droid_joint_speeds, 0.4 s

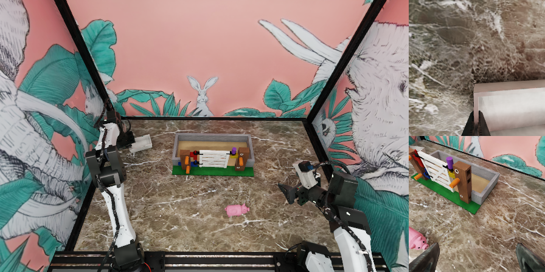R joints -14 40 36 -36 -37 -28, 246 -261 199, 74 44 -51, 52 -86 1, 91. L joints 14 143 125 -57 6 -5, 524 453 29, 28 -3 -96, 36 -92 13, 4. Camera -106 61 884, 64 0 -77, 1 -100 1

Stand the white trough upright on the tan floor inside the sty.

[0.00, 0.00, 0.00, 0.00, 0.00, 0.00, 0.00, -0.24, -0.30, -0.22, -0.06, -0.05, -0.15, 1.00]
